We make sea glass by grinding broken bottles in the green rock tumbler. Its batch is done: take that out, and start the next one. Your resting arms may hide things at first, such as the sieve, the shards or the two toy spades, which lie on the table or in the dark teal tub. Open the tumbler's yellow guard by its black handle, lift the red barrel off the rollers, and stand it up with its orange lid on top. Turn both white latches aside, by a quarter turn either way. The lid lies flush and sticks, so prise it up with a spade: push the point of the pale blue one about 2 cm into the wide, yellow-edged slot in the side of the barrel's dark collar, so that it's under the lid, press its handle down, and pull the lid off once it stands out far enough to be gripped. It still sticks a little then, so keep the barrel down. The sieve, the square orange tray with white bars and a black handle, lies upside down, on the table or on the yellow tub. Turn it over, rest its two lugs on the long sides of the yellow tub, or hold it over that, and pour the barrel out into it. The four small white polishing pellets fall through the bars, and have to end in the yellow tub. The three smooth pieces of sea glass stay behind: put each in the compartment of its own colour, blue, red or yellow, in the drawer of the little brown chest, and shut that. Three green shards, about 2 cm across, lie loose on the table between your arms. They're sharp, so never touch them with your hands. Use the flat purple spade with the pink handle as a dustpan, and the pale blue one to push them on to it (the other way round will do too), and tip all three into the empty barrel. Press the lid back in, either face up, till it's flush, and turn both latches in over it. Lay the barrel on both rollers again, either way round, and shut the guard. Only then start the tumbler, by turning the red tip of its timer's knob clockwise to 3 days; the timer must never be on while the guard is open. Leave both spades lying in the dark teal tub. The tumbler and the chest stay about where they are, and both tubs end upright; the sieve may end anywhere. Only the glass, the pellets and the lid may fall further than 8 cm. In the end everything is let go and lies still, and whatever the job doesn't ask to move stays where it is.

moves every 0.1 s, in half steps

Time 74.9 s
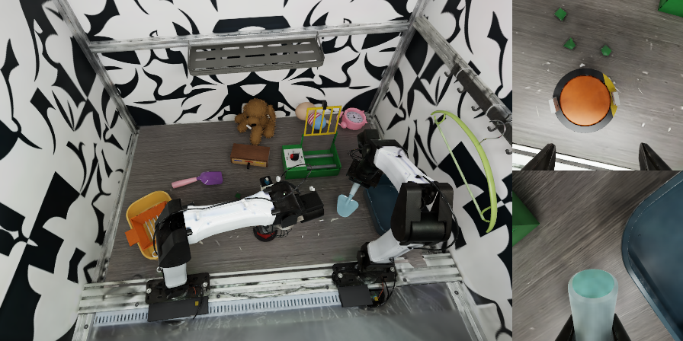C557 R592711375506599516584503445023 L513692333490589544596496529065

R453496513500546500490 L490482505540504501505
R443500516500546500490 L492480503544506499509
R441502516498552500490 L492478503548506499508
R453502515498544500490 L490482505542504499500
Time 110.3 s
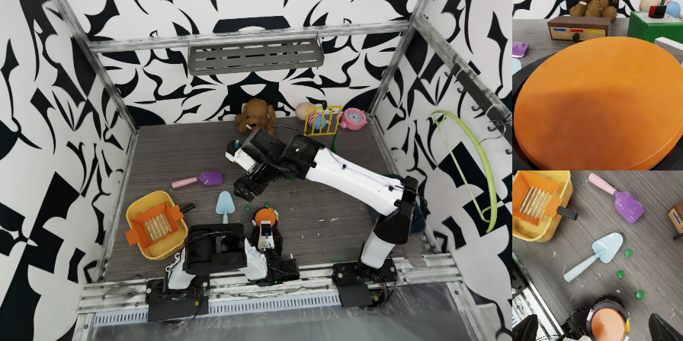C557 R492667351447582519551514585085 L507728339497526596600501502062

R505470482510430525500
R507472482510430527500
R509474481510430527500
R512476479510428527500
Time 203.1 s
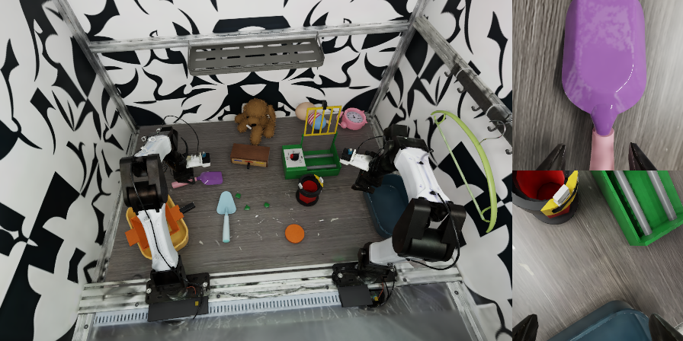C557 R587697374473593525543488590086 L435728393525597505524499403047

L510530497
L508524497
L506518498
L506516496
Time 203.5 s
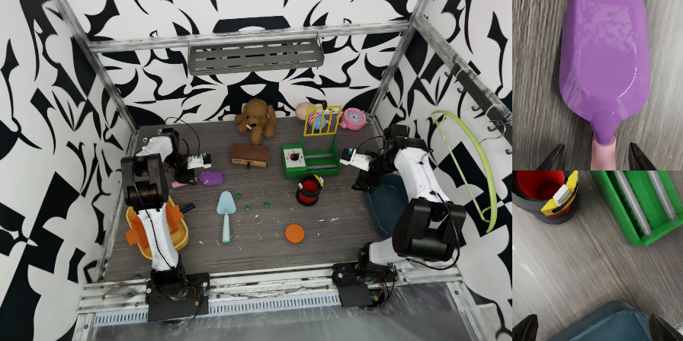C557 R587697374473593525543488590086 L435730393525597506523500403047

L506516494
L506516494
L504514494
L502508498500500500460
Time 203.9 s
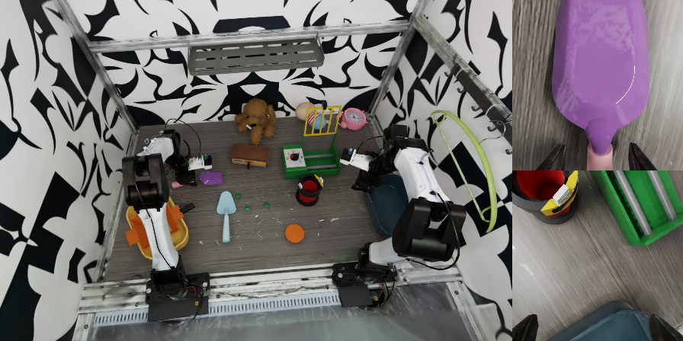C557 R587697374473593525543488590086 L436732392526597505524498403037

L500502500500500500460
L500500502502500500474
L500498502500500500482
L500498500500500500482
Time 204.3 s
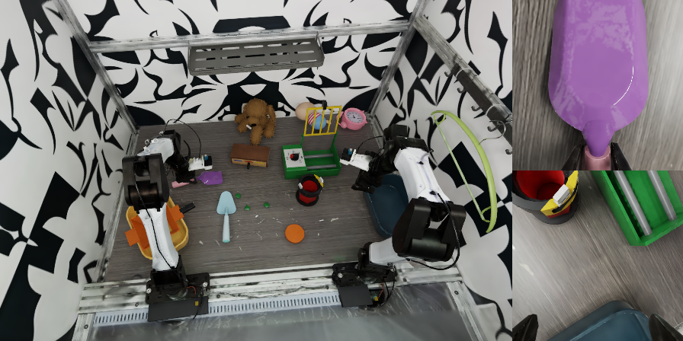C557 R587697374473593525543488590086 L436732392526597505524498403019

L498498502500500500482
L500498502
L500498502
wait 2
R478496521502506502500 L500474500
R457490541506512504500 L500450500
R448488550506516504500 L500440500
R446484560510522507492 L510434495498494494490
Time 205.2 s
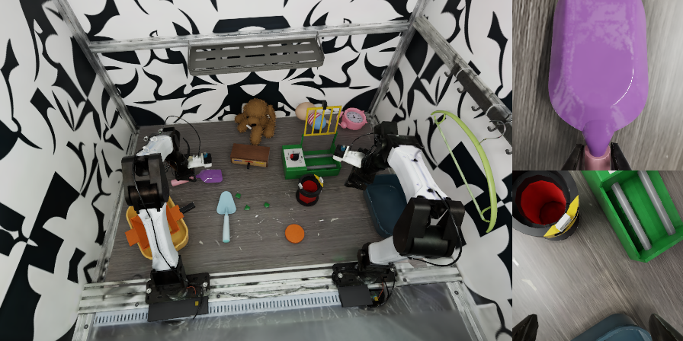C557 R580696377471592526545489589084 L436729393526597504524497403019

R447484564510530507492 L521434485495490488490
R443482570512532507494 L531430480493486481490
R458484557510528505500 L527432484497488484490
R456480555511534509494 L535430484497484480490
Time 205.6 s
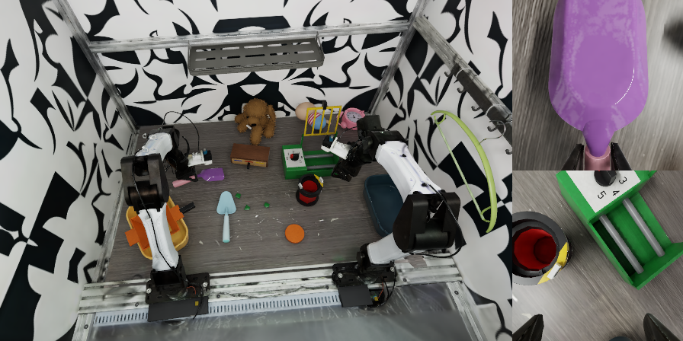C557 R570694384470590532554489583076 L439725390532595500529490405019

R448476552513538515495 L543426481496480476490
R444474548515536515500 L543428483496480476490
R437468546516540523495 L552424480494474470490
R435464543518546527495 L558422474490470465490
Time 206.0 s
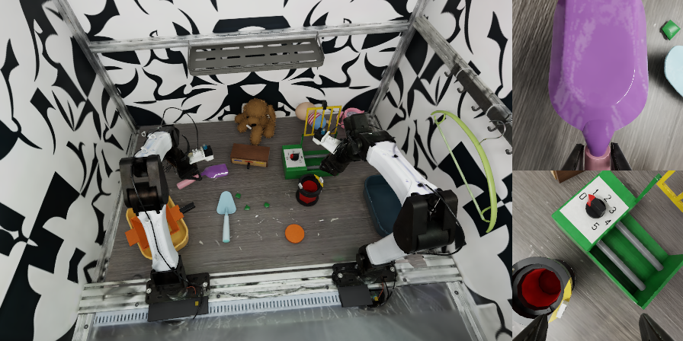C557 R560692389468586539566491575069 L444719388542591500538482409019

R431462533518548535493 L566420469487468461490
R432460521517548541500 L571420461485466457490
R443458508517546545494 L573422461483466457490
R446454504517544549500 L573422461483464455490
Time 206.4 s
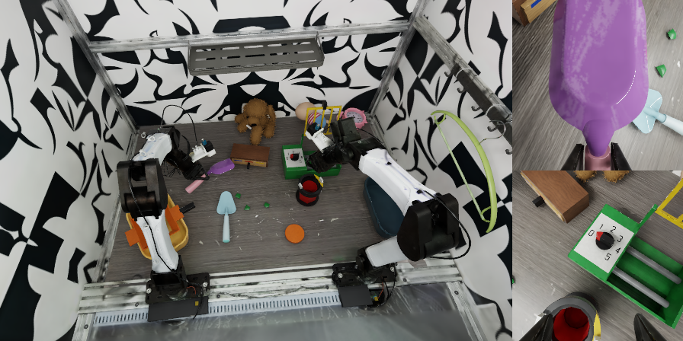C557 R550689389462578549579501561061 L453712383558581500548466419019

R448452502514542551495 L573420467485464455490
R448452502512540553500 L572420471485464455490
R448452500510536557495 L570420477487464455490
R450452498510534559500 L570420481489464455490
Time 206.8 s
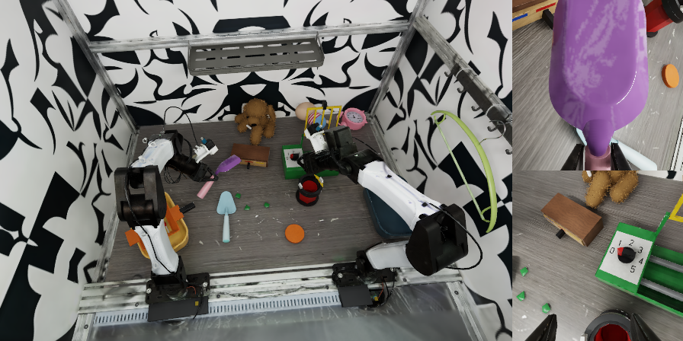C557 R541685386453568556586520548055 L463705378572569503553448433019

R452450497508530561495 L568422481489464455490
R452448497506528561500 L567420483491464453490
R454446495504524562500 L565418485491464453490
R455446491502522562500 L565418487493464453490
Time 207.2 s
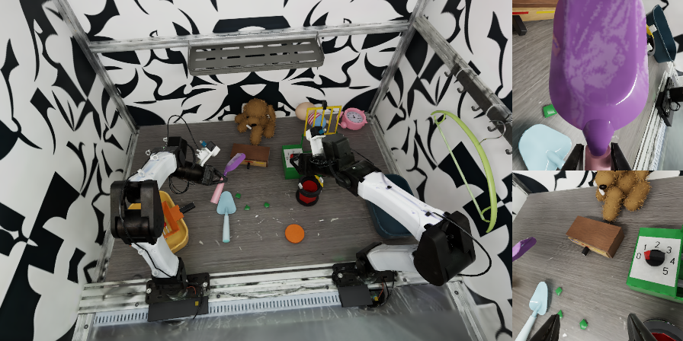C557 R535682382444556560583543537051 L473699371583555510553431451019

R457446483499520564500 L563414492493464453490
R457444479499516566500 L563414494495464454490
R460442473497514566495 L560410498495464454490
R464442469495512566495 L560408500497462454490
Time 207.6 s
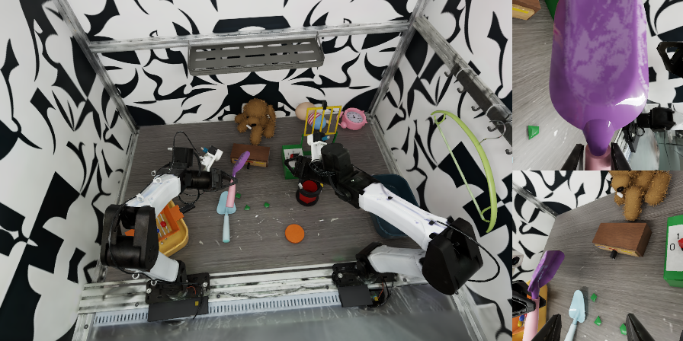C557 R529680377435544562570565528048 L483693366589541521546417469019

R466440464493510566500 L558404504499462452490
R471442462491508566500 L556402506499460454490
R475444454489506565500 L551400510501456454490
R480444448487506565500 L547396511501454454490
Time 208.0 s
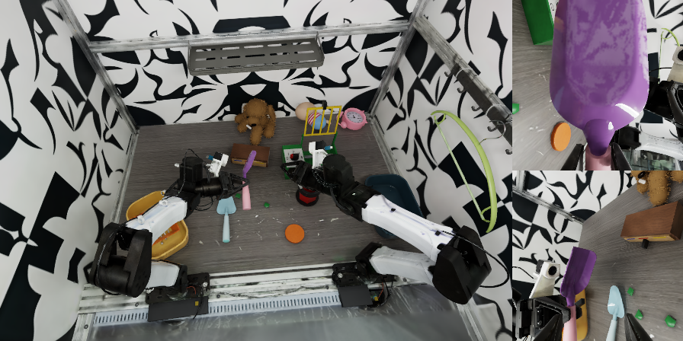C557 R524677369426531560551584520047 L494688361591528530533407486019

R484444437485504565500 L543392509503450454490
R491442431485504565500 L539390511503448452490
R501448432486504559500 L531394512503450454490
R508454442486506551500 L521402516505452456490
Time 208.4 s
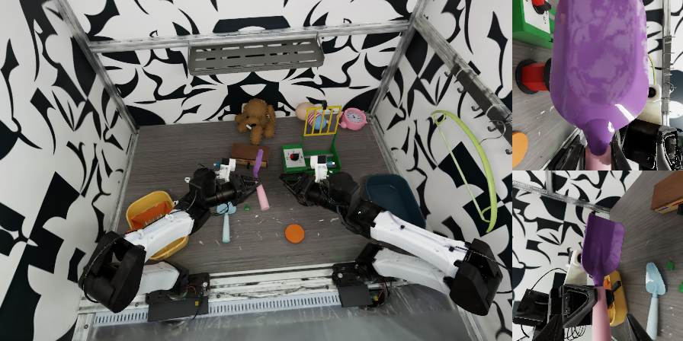C557 R521673356418517554527596511047 L504681357589518542520402498019

R511460455487508543500 L509412519507456462490
R510466473491508535500 L499420518510462467490
R510474479492508530500 L493424518512466471490
R511478485494508526500 L489428515514470473490
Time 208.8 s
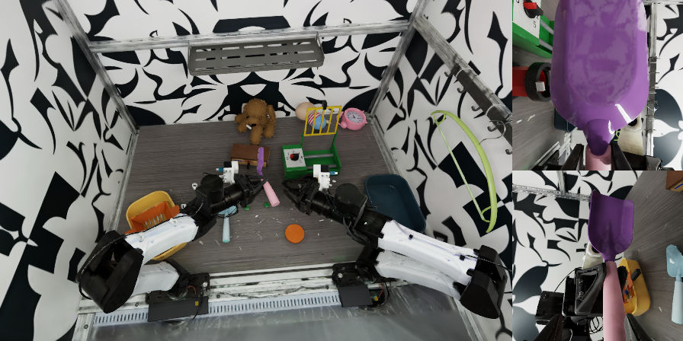C557 R521671349416509553514599504047 L508677357584513552512401505019

R511478485496508524500 L489430509514474475490
R511478489498508522500 L489432509516476477490
R511480491499508520500 L489432507516478477490
R511480491501508518500 L489432507516480477490
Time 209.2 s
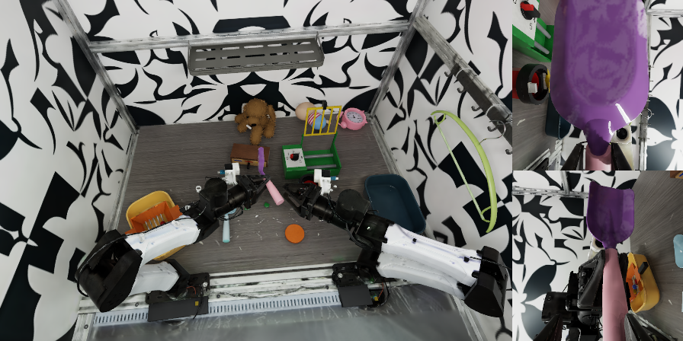C557 R521670345415506552508600501047 L510676357582510557507401508019

R511480491501508518500 L490432505516482477490
R511482493501508518500 L488434505516482479490
R510484499501508514500 L485436507517484481490
R506484500503506512500 L483438509517486483490
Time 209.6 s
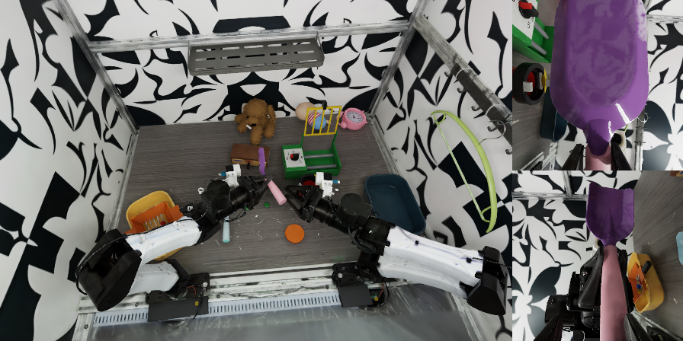C557 R522670344416505554505600499047 L511675357580510559505401509019

R504482500503504512500 L481438509519488483490
R504482500503504512500 L481438509519488483490
R504482500505502512500 L483438507519488483490
R504482500505502510500 L486444505517490485490
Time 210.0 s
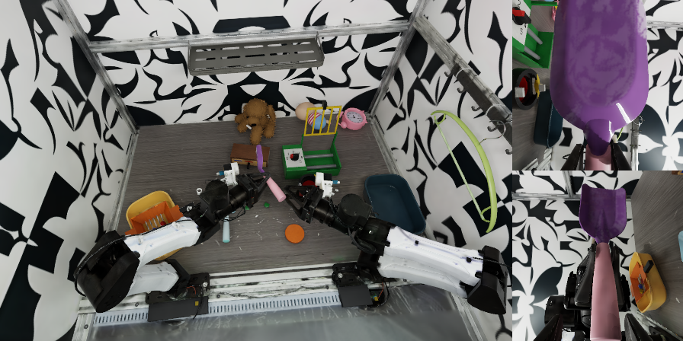C557 R522669344416503554503600499047 L510672358578505563501400506019

R504484502505504508500 L490458503513494489490
R504486502504502506500 L496476500508498495490
R504492502 L500492500
R504498502
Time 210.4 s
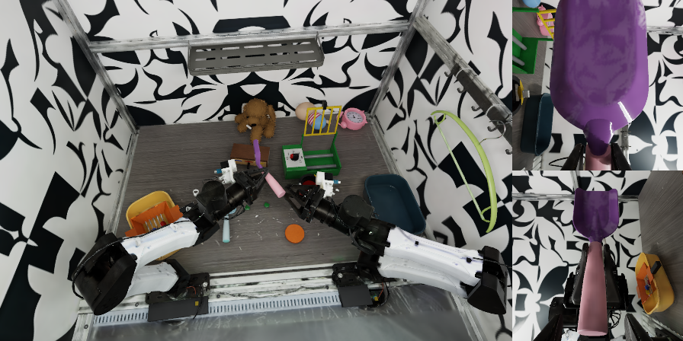C557 R522667344416499554499600501047 L509667358577498564497400501019

R502502504
R502504504 L502504498
R502504502 L502504498
L502504498
L502504498
R500504502 L500504498
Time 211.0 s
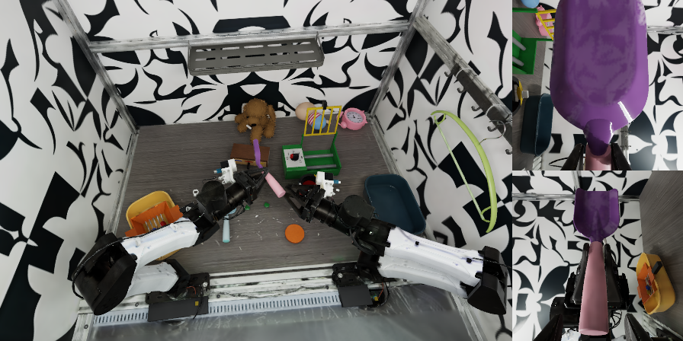C557 R522667343416499554499600501047 L509667358577498564497400501019

R500504500 L500504498
L500504500
L500504500
R485502519500498498500 L500504500
R472500532500494498500 L500504500
R472492532502494500500 L500504500
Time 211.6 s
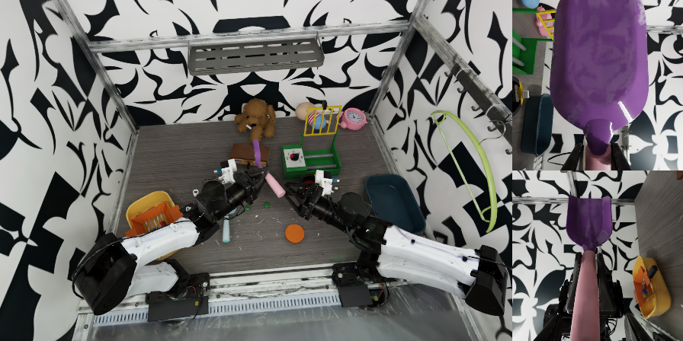C557 R521671347417503556503600499047 L509667358577498564498400500019

R466478524504490502500
R467454514507488511500
R473440506511490515500
R472446502511490513500
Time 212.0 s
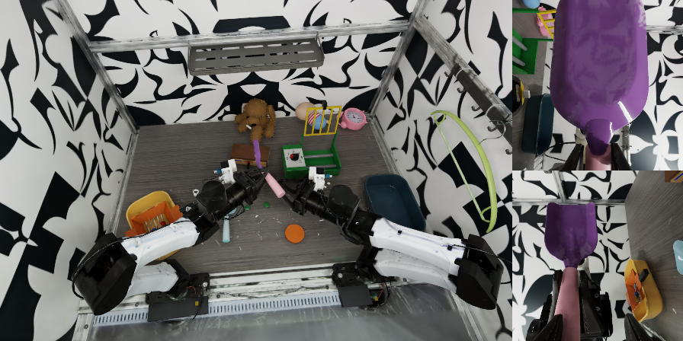C557 R518673352417507555506600496047 L509667358577499564498400501019

R472452502509492511500
R472456504509492511500
R476460500507492509500
R478464498507492509500
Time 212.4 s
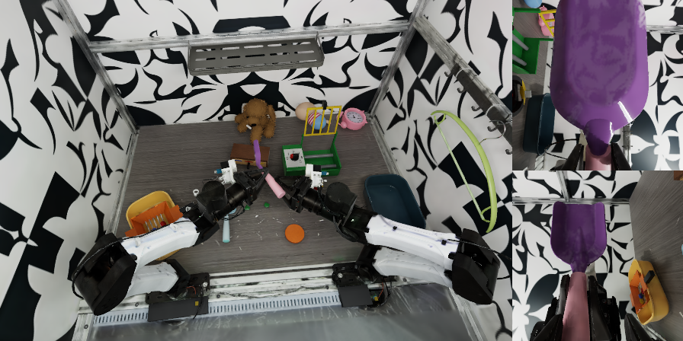C557 R516671353416505554504600497047 L509668358577499564498400501019

R476466500508494507500
R474466504508494507500
R476468504508494507500
R480468501508494507500
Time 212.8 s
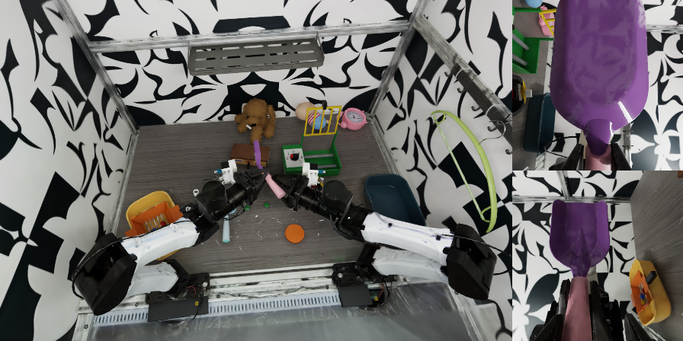C557 R514671354416505553504600497047 L509668358577500564499400501019

R486468497508496507500
R488468497506496506500
R488468497506496506500
R488468497506496506500
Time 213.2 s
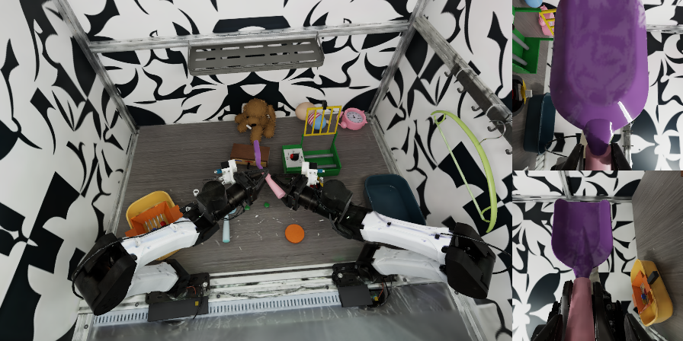C557 R513670354415504553503600498047 L509668358577500564499400501019

R490472495506496506500
R494484496504498504460
R498492498502498502460
R500498500502500500475
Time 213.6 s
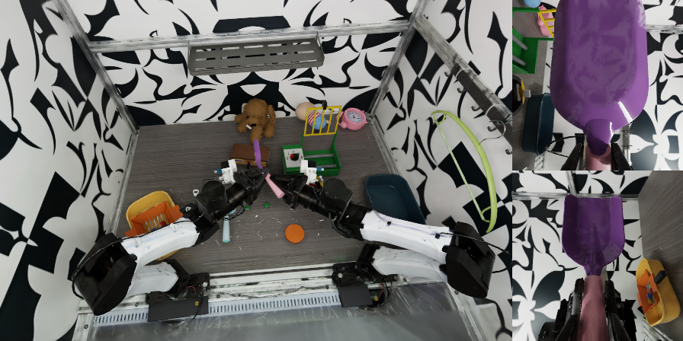C557 R512668354415501552501600499023 L509667358577499564498400501019

R500496500502500500479
R500496500502500500479
R500496500502500500479
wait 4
L500500500500500498522
L500502500500500500522
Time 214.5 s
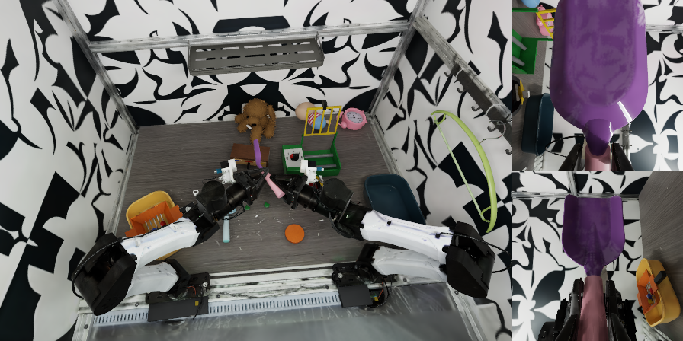C557 R512667354415501552501600500023 L509667358577498564497400500030

L500502500498500500519
L500510500
L500510500
L500510500
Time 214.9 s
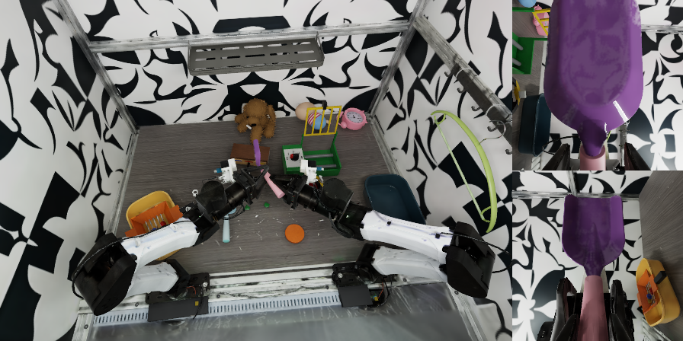C557 R512667354415501552501600500023 L509666358577497564496400500040

L500510500
L477510480
L455512463
L457508461
L443504484499498508500
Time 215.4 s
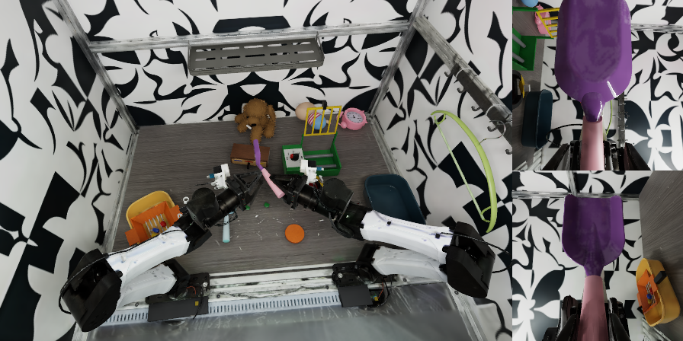C557 R512667354415501552501600500023 L503666353577496564496400499040

L433510507499498516500
L437520512497498518500
L445520518498500524500
L450522529498504530500
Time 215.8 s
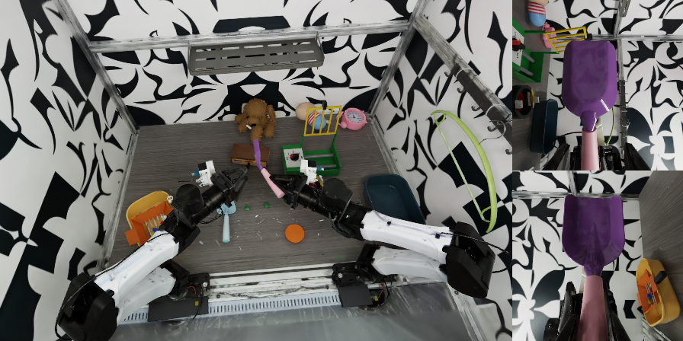C557 R512667354415501552501600500023 L491666356573501568502400500040

L441514546500502534500
L462496529504504526500
L466490524506506532500
L456492523505504540500
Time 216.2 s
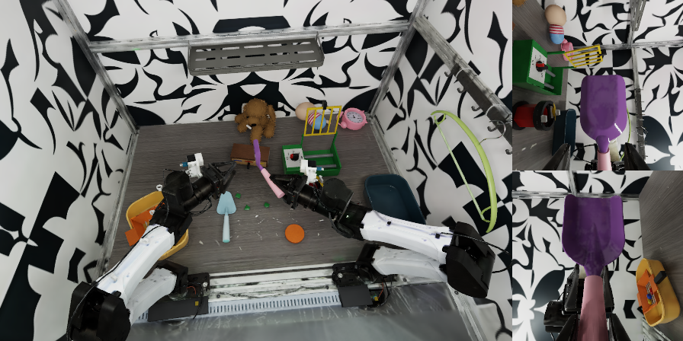C557 R512667354415501552501600500023 L482666363571511570515401500040

L456490525505500536500
L457490519507500543505
L459500511503500548505
L451498507504496554500
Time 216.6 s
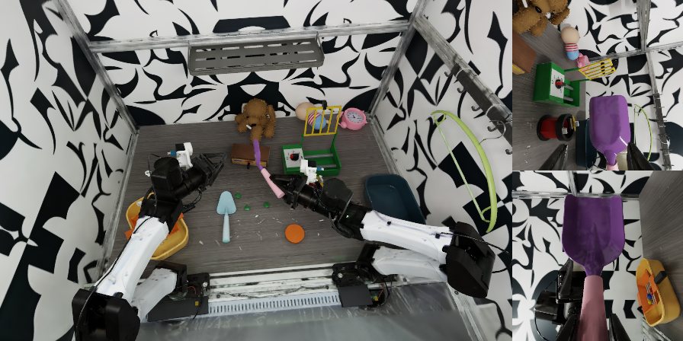C557 R512667354415501552501600500023 L475662367565521573534406497044

L452498501506494559500
L459510489504492560500
L457514485504488562500
L455514481506486563500
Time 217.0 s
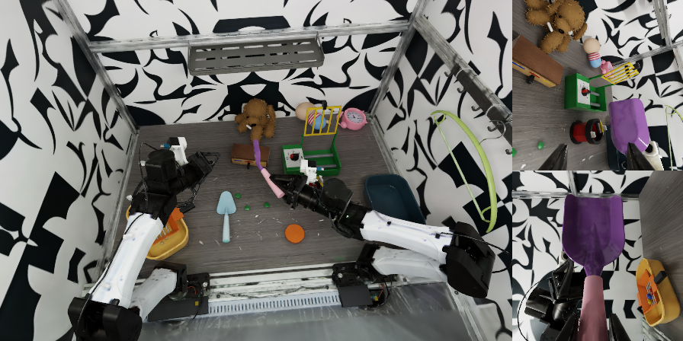C557 R512667354415501552501600500023 L469662366556535575557418497044

L456510477508486563500
L458508475508484563505
L456508477510484563505
L458520471509482565500
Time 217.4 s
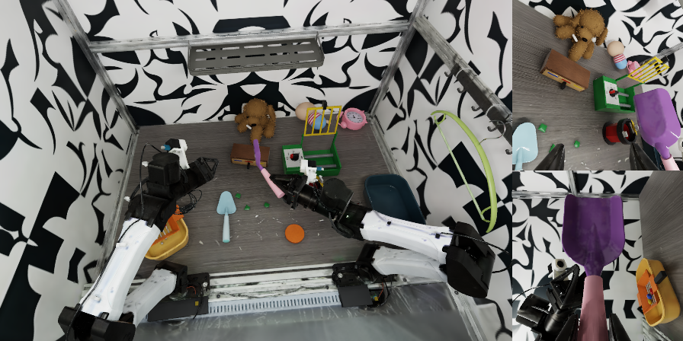C557 R512667354415501552501600500023 L466663362542546578577436497049

L456530469509480565500
L465548461510480561500
L465572457508478559500
L464574465502478550500
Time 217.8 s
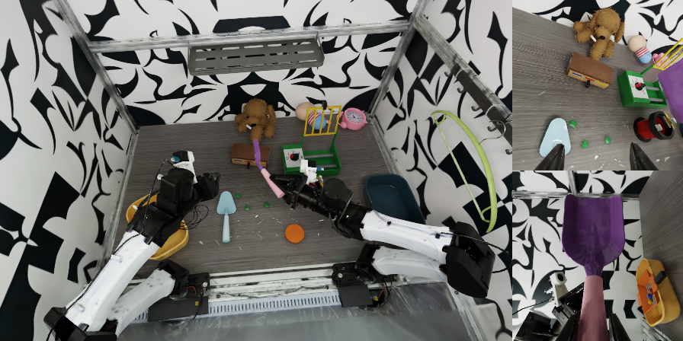C557 R512667354415501552501600500023 L467670354528551581591458495049

L466570472505476544500
L468566474507476541500
L476576466507478539500
L473552478508478527500
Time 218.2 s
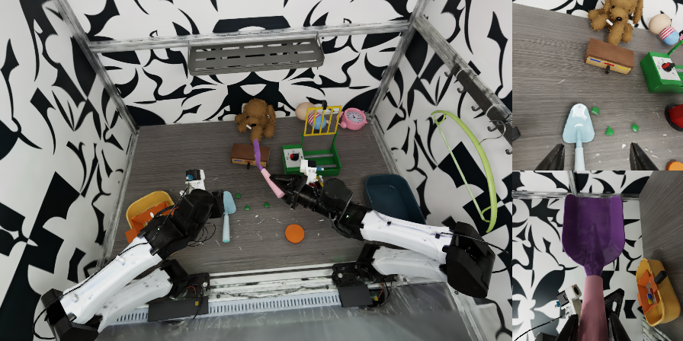C557 R512667354415501552501600500023 L468683347517554582597476496049

L473548482508478523500
L475552482509478519500
L488568473507482519500
L485552481507482515500
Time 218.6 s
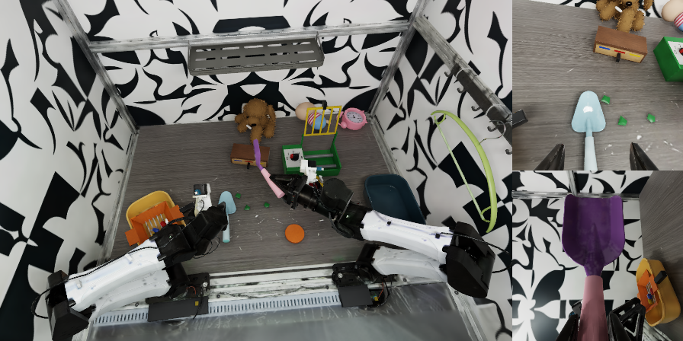C557 R512667354415501552501600500023 L468692342510554584599484498049

L485548483509480513500
L487554483509480513500
L494570473509484515500
L489552483509484511500
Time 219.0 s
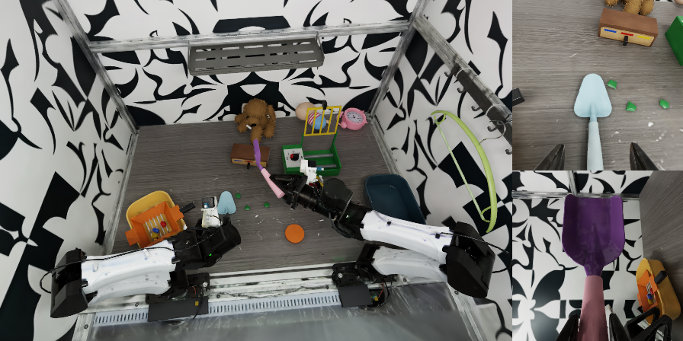C557 R512667354415501552501600500023 L470704338504555583600492500049

L489546485512484507500
L493546485514484505500
L497552480513486509500
L495548484511486509500
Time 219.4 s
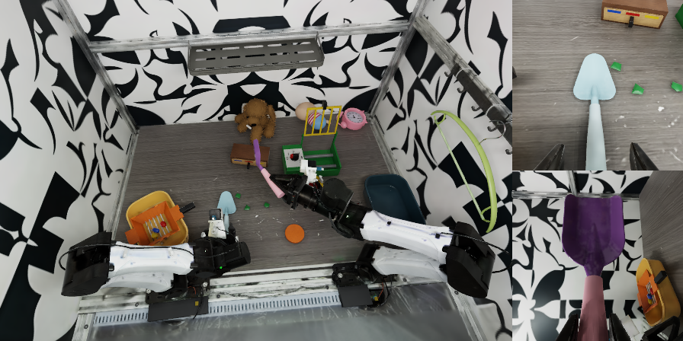C557 R512667354415501552501600500023 L472714333499555584600498503049

L491534489512486505500
L490522493514488501500
L490518495514490503500
L488514497514492507500
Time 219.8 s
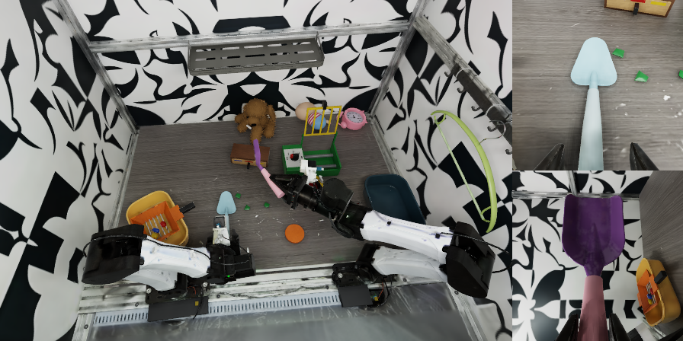C557 R512667354415501552501600500023 L473720331496554584600497507049

L486510499512494507500
L486506499512496507500
L486504499511496509500
L486504501511496511500
